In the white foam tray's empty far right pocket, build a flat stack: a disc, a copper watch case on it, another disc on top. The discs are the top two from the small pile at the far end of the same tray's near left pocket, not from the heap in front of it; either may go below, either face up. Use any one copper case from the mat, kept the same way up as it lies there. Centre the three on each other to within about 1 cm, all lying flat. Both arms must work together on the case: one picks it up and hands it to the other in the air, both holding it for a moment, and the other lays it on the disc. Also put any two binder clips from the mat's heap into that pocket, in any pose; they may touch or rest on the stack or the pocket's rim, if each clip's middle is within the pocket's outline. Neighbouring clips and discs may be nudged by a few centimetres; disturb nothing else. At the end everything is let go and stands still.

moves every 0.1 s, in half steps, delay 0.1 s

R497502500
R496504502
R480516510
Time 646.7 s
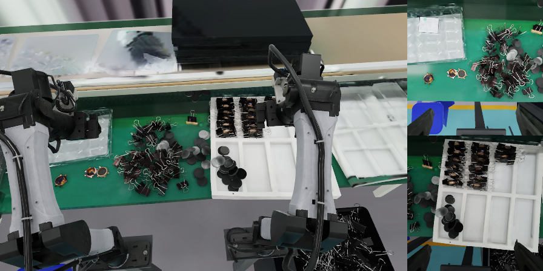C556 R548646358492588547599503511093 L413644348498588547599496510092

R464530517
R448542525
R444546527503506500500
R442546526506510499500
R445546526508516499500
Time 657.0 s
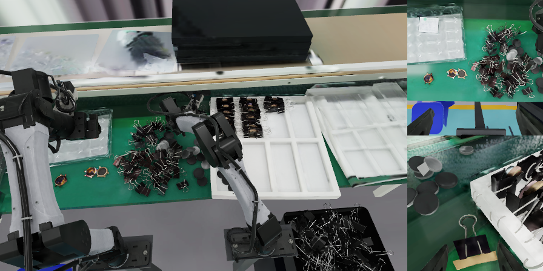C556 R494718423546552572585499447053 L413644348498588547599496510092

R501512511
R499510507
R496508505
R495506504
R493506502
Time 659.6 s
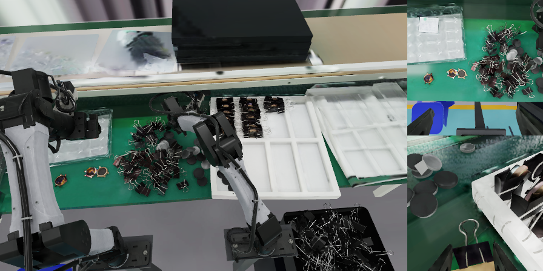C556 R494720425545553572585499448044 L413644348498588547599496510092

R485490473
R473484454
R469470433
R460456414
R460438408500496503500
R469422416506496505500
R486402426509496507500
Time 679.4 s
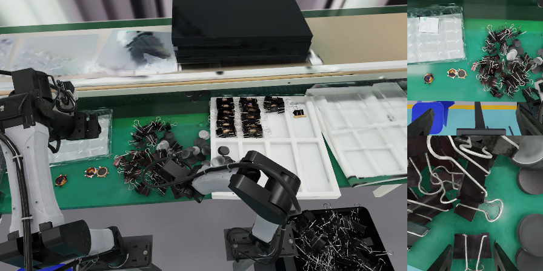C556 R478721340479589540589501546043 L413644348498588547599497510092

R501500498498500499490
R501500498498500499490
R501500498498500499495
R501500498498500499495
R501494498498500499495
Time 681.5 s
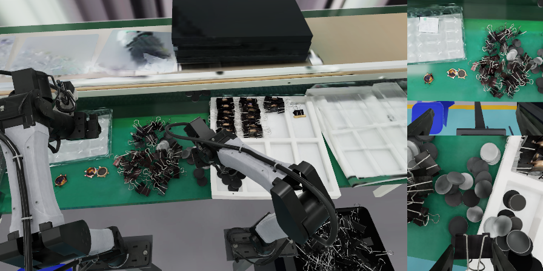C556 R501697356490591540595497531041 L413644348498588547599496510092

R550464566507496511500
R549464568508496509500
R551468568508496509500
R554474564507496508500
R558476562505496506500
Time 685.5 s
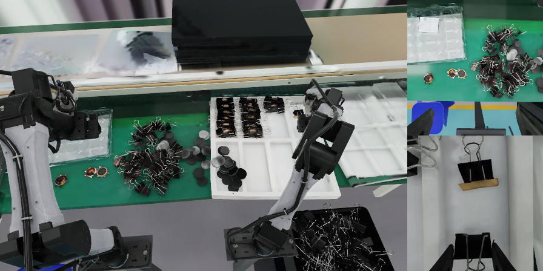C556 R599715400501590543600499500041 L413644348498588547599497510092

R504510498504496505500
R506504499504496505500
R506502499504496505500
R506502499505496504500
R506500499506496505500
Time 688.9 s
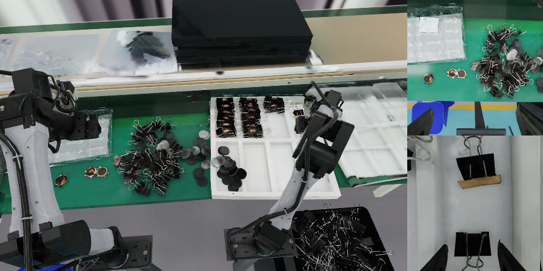C556 R599717399500590543600500500054 L413644348498588547599497510092

R509426489506498505500
R508394493512498501500
R509362502518496496500
R492354504522496494500 L493506499503502500500
R474364500522496494500 L486514499
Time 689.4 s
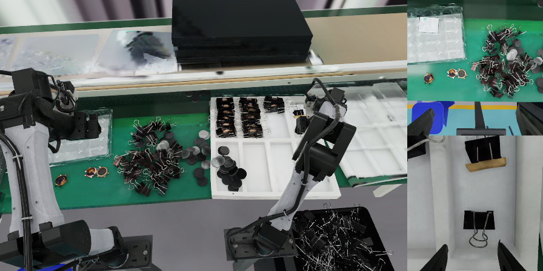C556 R596710394497593537600504499054 L413644348498588547599497510092

R452392493518496496500 L470532497508506499500
R433416489516496499500 L458542495514512498500
R415444480509498502500 L452548491518516499500
R412462477506500502500 L456552491520522497500
R416470478507502501500 L459552494520524497500
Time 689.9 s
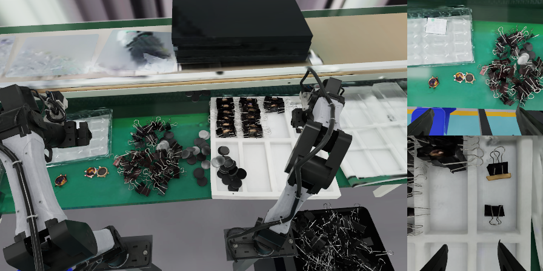C556 R586696391498591542600502502054 L402653348497585552599496512092

R418472482508504499500 L461552495521526499500
R419472483508504499500 L461550498524526498495
R419474483508504499500 L461550498524528498495
R421476482510504500500 L462548501524528498490
R422478480509506502500 L459554504524528498493
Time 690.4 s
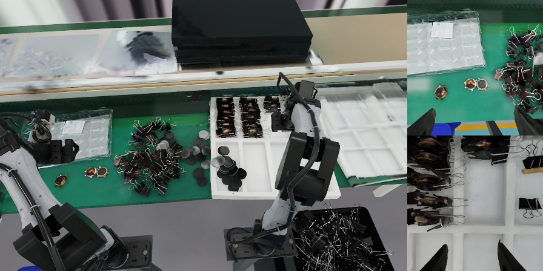C556 R567695387497591542600502504054 L389665346501579562600495504086

R422478483509506502495 L459560504524526496493
R421478484507506501495 L459560504524526496495
R422480483507508501500 L459556504525524497493
R422480483509508502500 L456556504525524497495
R425480483509508502500 L459556504527524498494
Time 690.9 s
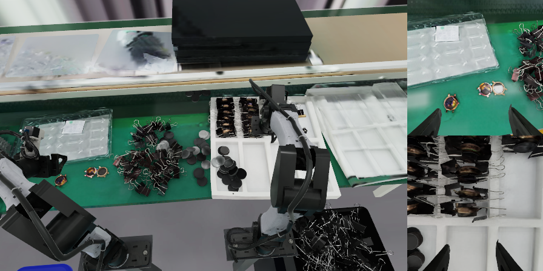C556 R548695382497591542600501505050 L376678345508571570600494494074

R425480483509508502500 L459558504527522498500
R425484483509508502500 L465560503527522498494
R425486485509508502500 L466562504527520498495
R428494485509510502500 L469566504528520499493
R428500485509510502500 L474568505528520499495
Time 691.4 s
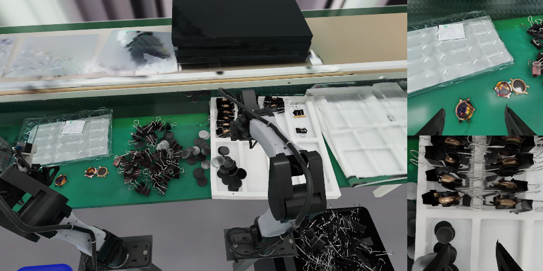C556 R530696378497590543600500505050 L365692344516562577599494484064

R457496490509510502500 L489542504524516498500
R469506494508510503500 L494536505524514501500
R475516496506508502500 L491530508525512504500
R469524494504504501500 L492538507522510502500
R481518495 L499528504517508498500
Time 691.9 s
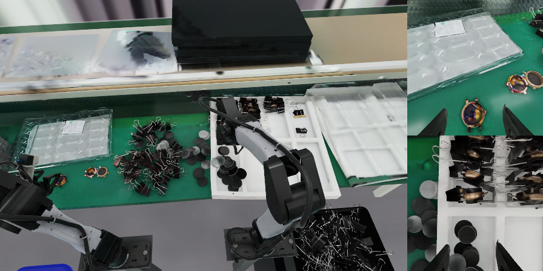C556 R520699376498589546600500503050 L361704344522554581597496476061

R494524498 L502520504514506498500
R500524500 L502518504513504500500
R500526500 L503522502510502500500
R498524499 L507522501508502496500
R497518500 L510520500506502492500
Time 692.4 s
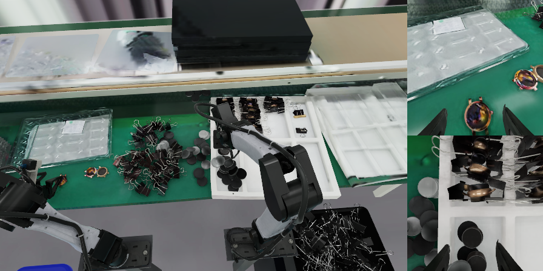C556 R518704376499589546600500502050 L360709345523551583596499474061

R498518499 L510520500506500495500
R500518500 L507520501508500496500
R500518500 L510520500506500495500
R500512500 L510516500506500492500
R500506500 L510510500505500491500
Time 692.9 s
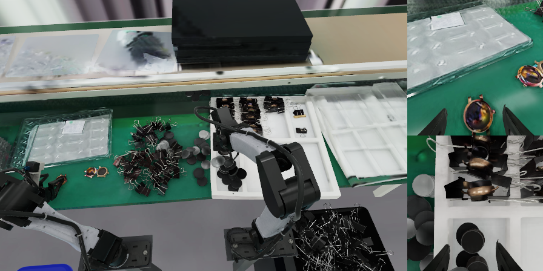C556 R518708375499589546600500501050 L360712345523551583596500473061

L510504500506500492500
L508504499505500494500
L510502500505500494500
L510502500505500494500
L510502500505500494500
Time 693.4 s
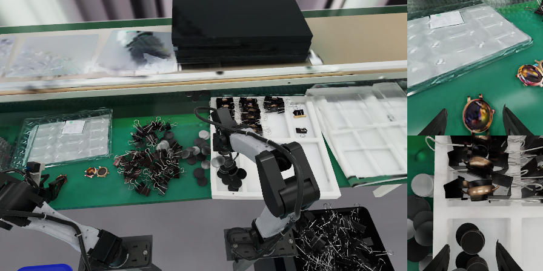C556 R518708375499589546600500501050 L360713345523551583596499473061

L510504500505500494500
L508504499505500494500
L507502501506500495500
L504502501506500495500
L504502501505500494500
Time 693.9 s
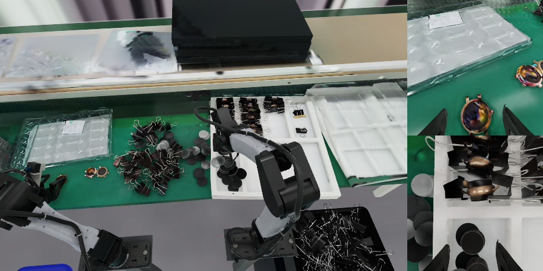C556 R518708375499589546600500501050 L360713345523551583596499473061

L506502499504500495500
L504500501
L504500501
L504500501504500495500
L504500501504500495500
L504500501
hold
L504500501
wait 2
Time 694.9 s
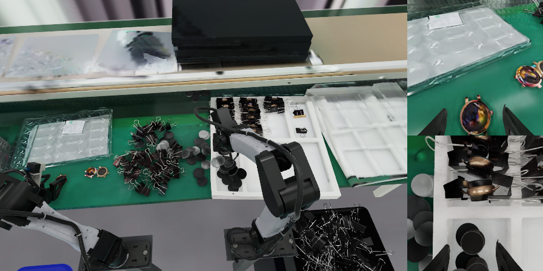C556 R518708375499589546600500501050 L361713345524550583596498473061

hold
hold
hold
R501512496 L499510492
R502522494 L497518488
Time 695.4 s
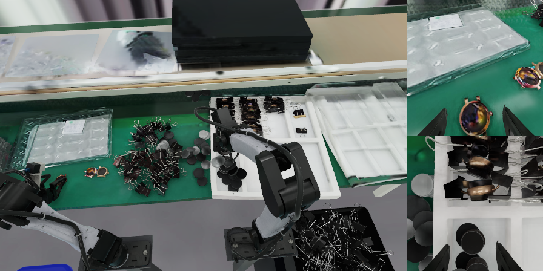C556 R518708376499589547600500501050 L361713345524548584596497473061

R503526490 L494520488
R502524491 L498518493
R501520496 L497512498
R500520497 L497512498
R500518497 L497510498
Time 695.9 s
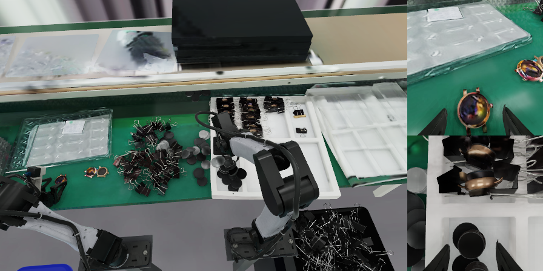C556 R518713375499588547600501502050 L360717343525548584596495474061

R500518497 L497510500
R501518498 L497510500501502506500
R501514498 L497508500501502506500
R501508498 L497506500
L497502500
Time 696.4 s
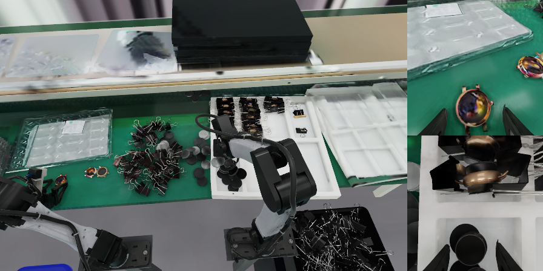C556 R518716374499589547600500502050 L360719343525548584596495474061

L497502500
L497502500
L497502500
L497504500
L497502500
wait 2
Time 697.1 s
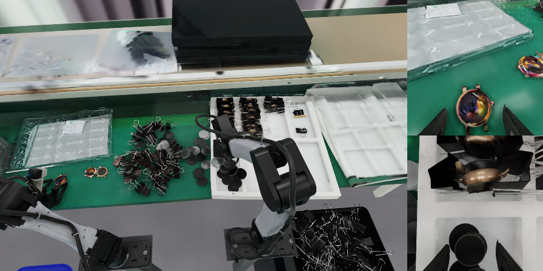C556 R518716374499589546600500502050 L360719343525548584596496474061

R500498500500502500495 L497502500500500503495
R499498502502502501495 L497502500500500503495
R499498502502500501490 L500502500500500503490
R500498500500500500490 L500502500499500502490
R500500500500500500490 L500502500500500500490
R500500500500500500490 L500502500500500500490
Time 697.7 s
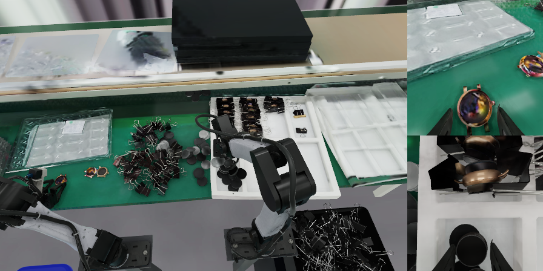C556 R518716374499589546600501501036 L360719343525548584596497474047

R500500500500500500490 L500502500500500500490
R500500500500500500490 L500502500499500502490
R500500500500500500495 L500502500499500502490
R500500500500500500495 L500502500499500502495
R500500500500500500495 L500502500500500500495
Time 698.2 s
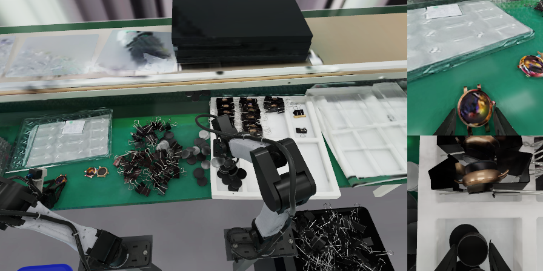C556 R518716374499589546600501501034 L360719343525548584596497474040

R500490500500500500505 L500482500499500502495
R500482500 L500462500499500502505
R501454506 L500434500
R501424511 L493406502501502506500
R514404524508500503500 L488386506503502512500
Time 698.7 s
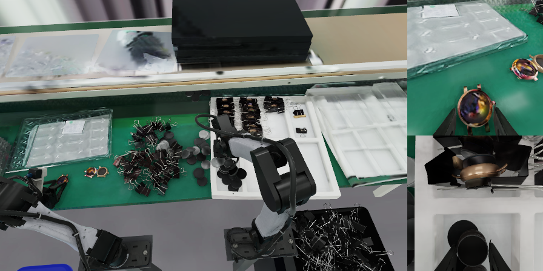C556 R519715372501591542600499501034 L363716342528548583596490474040

R525390542515500507500 L484380511504500518500
R550404544514500505500 L500384513504500518500
R565424540511496506500 L516388515503500515500
R570442537509494505500 L538404517501500511500
R572450535509492505500 L560420521499500507500
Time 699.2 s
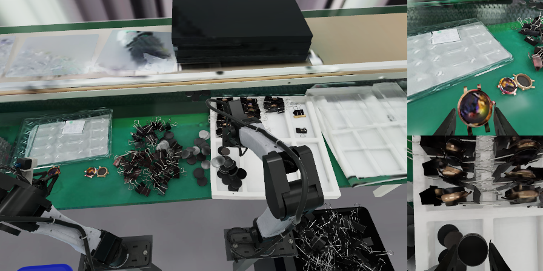C556 R529703378503590544600498497034 L364698343525548584596496474040

R573456533509490505500 L579444518499506502500
R574462532509488505500 L583460516497510500500
R574468532510488503500 L585474518497518500500
R573472533510488503500 L589482516499524502500
R572474538509488505500 L591486517499528504500
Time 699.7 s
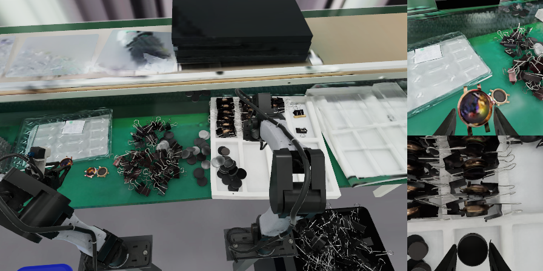C556 R546700382503589545600499496034 L380690346532547582594496466040

R573478539508488503500 L590486514501530508500
R573480539508488503500 L592484515503532510500
R575480537509488502500 L590484514503532510500
R577480537509488502500 L590486514504532508500
R579480536509488502500 L591486512504532508500
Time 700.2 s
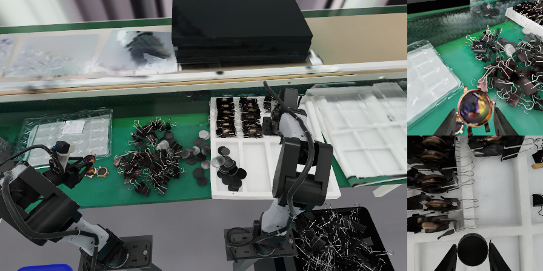C556 R563700387502588547600500496034 L398690350548548573585494448040

R577482537509488505500 L591486512502532507500
R577484534508488503500 L591486512502532507500
R574490535508490503500 L590488511504530505500
R575494537508490503500 L591488510502530504500
R571504542508490503500 L590488511502528504500
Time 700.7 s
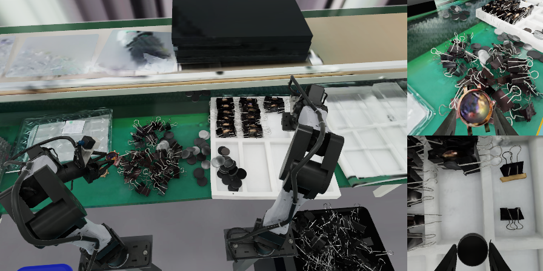C556 R581701393501588548600500497034 L418690353564548560570495429040

R570510544508490503500 L587486514502528504500
R560522546508490503500 L587488512500526503500
R555528550509492502500 L587490512500526503500
R547536554510492503500 L587490512500526503500
R538542555510494503500 L585490510498526503500
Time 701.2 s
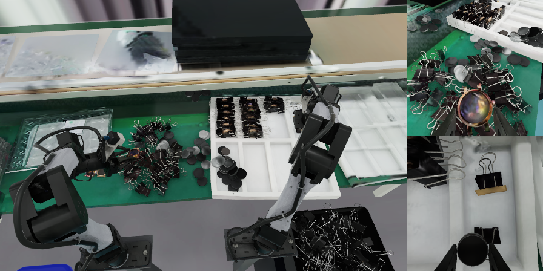C556 R594709401500587548600501499034 L437690356576547545553498415040

R532542553509494502500 L584492512498526503500
R526542551509496502500 L583492516498526503500
R519520537509496502500 L581490522500526503500
R511502519506496502500 L581486530502526504500
R507490513506496502500 L581484530502526504500
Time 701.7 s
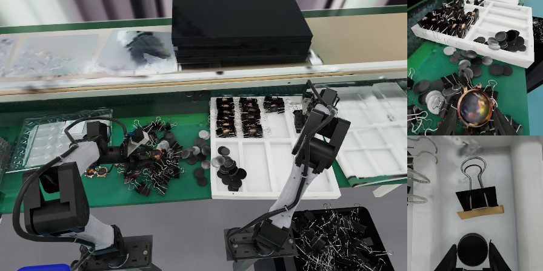C556 R599720409500587550600501499034 L455690357584547527533496406040

R506490512506496502500 L584486529502526504500
R507490511506496502500 L584486529505526504500
R507490511506496502500 L584486529505526504500
R507490511506496502500 L584486529506526502500
R507490511506496502500 L586486529506526502500
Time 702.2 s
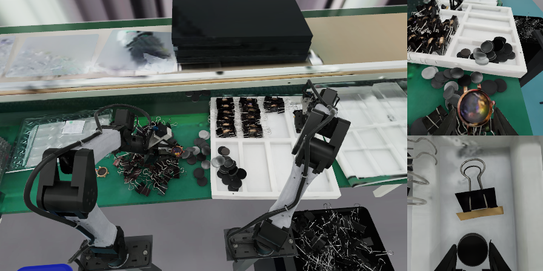C556 R599720409500587550600501500034 L473691360587548508512495401040

R507490511506496502500 L557486521503516502500
R507490508506496502500 L554484519503516502500
R504492505 L551484519503516502500
R502494504 L558484520506518502500
R500496503 L540486513507512501500
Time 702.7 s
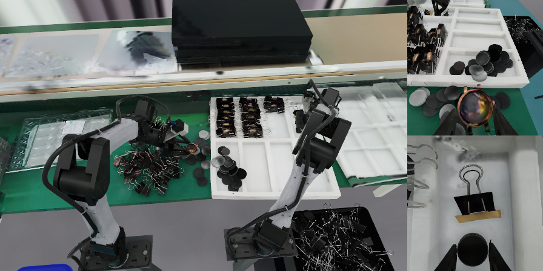C556 R599719410498586552600502501034 L486691363588548496498494400040

R502496504 L533486513507508501500
R502496504 L532484514507506501500
R502496504 L535484514507506501500
R503496502 L533484513507504501500
R503496502 L529484515506502502500
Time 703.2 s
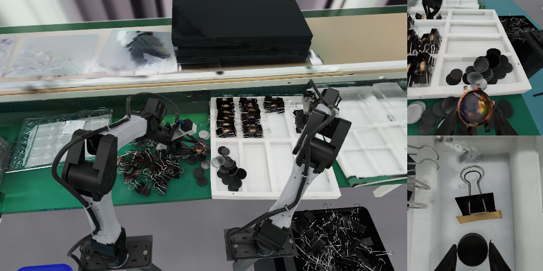C556 R599719410498585552600502502034 L491691364587548491493495400040

R502496501 L528484516
R502496501 L527486518
R502496501 L527486518504502501500
R502496501 L522486514
R502496501 L516486512
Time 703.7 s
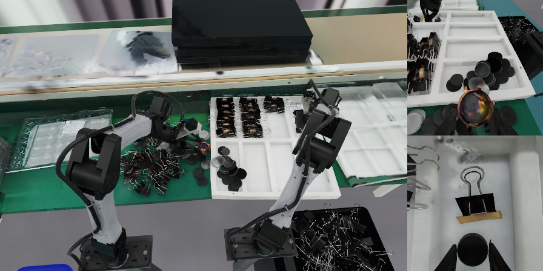C556 R599719410497585552600502502034 L495691365587548490491495401040

R502496501 L513484510
L511484511
L511484511
L511484511
L511484511
L511484511
L508488506
L505494504
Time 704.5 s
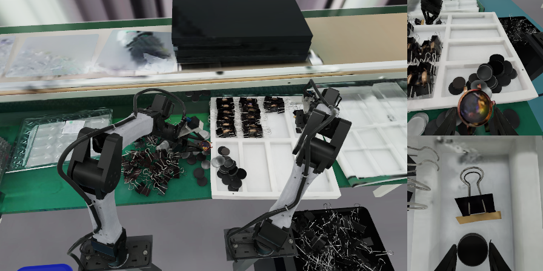C556 R599719410497585552600502502034 L497690366587548490490497401040

hold
hold
hold
hold
hold
hold
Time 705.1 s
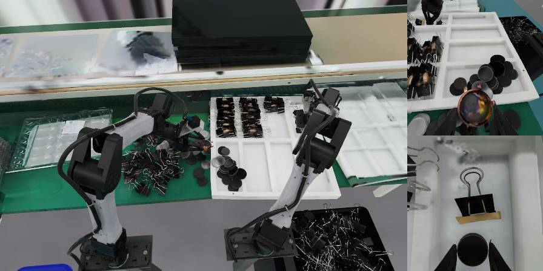C556 R599719410497585552600502502034 L497689366587548490491497400040

hold
hold
R500498500500500500521
R500500500500502500521
R500500500500500500512
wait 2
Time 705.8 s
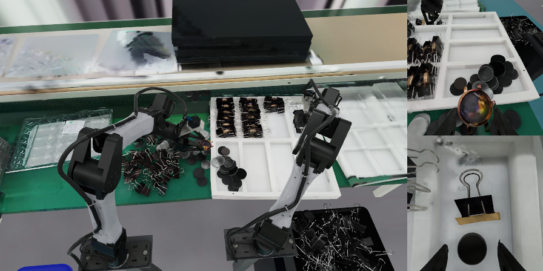C556 R599719411498585553600502502054 L497689366587548491491497400040

hold
R500498497
R499496494
R497482480
R495466464
R489446446500492503500
R481430433504484505500
R473426431509474507500
R462434428511466509500
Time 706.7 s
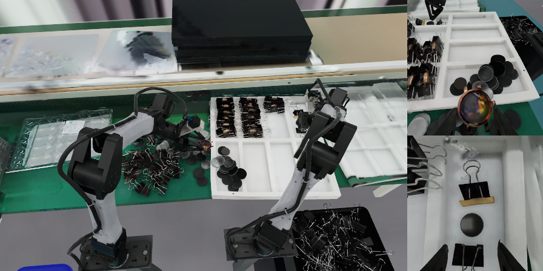C556 R600711403495584553600504504054 L497689366587548491491497400040

R444446429511460511500
R433454430513456513500
R422460434514454511500
R416462438516454512500
R408470442516454512500
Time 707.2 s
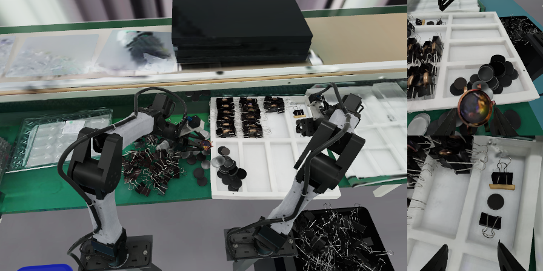C556 R592701391477580556596510526054 L497689366587548491491497400040

R406476445516456512500
R402482447516456512500
R401486449516456512500
R397488451517456513500
R394490451517456513500
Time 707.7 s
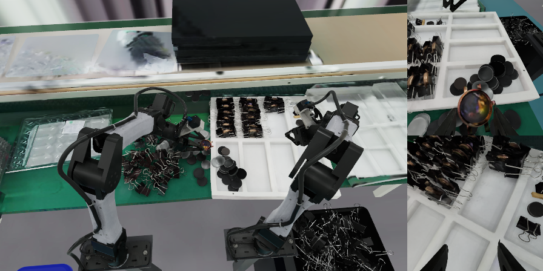C556 R577697381457573554586513550054 L497689366587548491491497400040

R391490451517456513500
R388488452517454513500
R388488452516454515500
R390490453517456513500
R390490456517456513500
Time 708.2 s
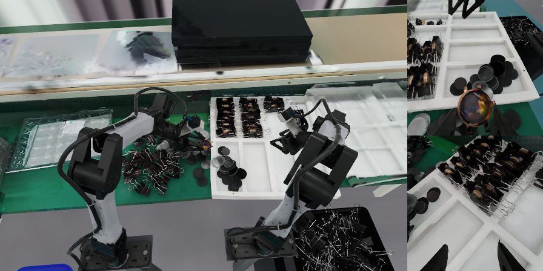C556 R560695374439564547569514571054 L497689366587548491491497400040

R389490454516456515500
R389490460516456515500
R389492460516458515500
R388492464515458514500
R388492464513460515500
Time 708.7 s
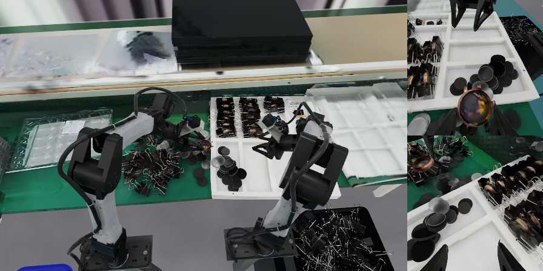C556 R542694369424555534546509588054 L497689366587548491491497400040

R390492468511460516500
R394494471509462517500
R402496477509464517500
R413502481506468515500
R427506484502474514500
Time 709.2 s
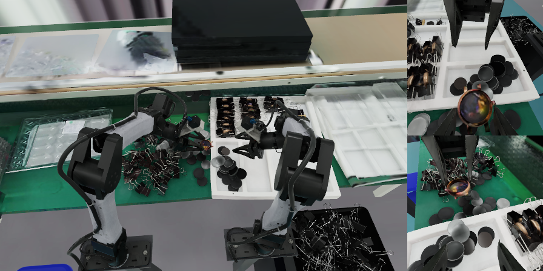C556 R522692366414547518522503597054 L497689366587548491491497400040

R450506486500482510500
R459502491498488509500
R462502493499492507500
R459502494498492506500
R461504488491494505500
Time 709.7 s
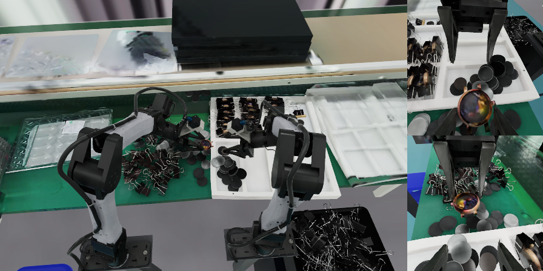C556 R514692367411544512512498599054 L497689366587548491491497400040

R465506483488496506500
R468506483488496506500
R467508480486496505500
R467508477486496505500
R473508476486498505500
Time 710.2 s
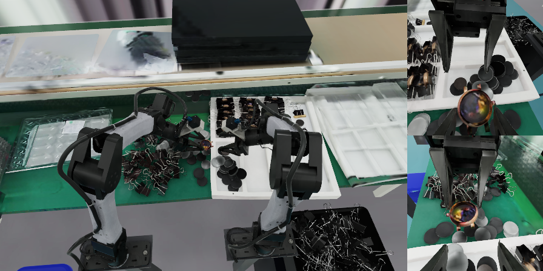C556 R510692368410543511510496599054 L497689366587548491491497400040

R481510475486498505500
R485508473486498505500
R486506476489498504500
R487508475489498504500
R487508475489498504500
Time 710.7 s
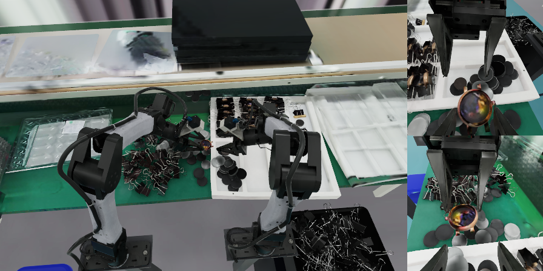C556 R509692368410543510510498599054 L497689366587548491491497400040

R487508475490496503500
R486506476490496503500
R486506476490498503500
R487506477492498504500
R486506476490496503500
R486506476490496503500
R486506476492496504500
